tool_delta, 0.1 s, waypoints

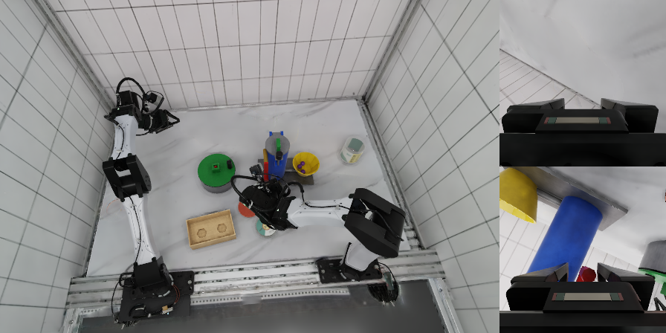R 48 823 427, 3 44 90, -90 41 -17, 38. L -329 840 701, 62 63 46, -75 65 11, 47. Camera 933, -2 86 50, 100 2 0

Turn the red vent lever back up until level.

R496505501497499504501 L500499500500501500499
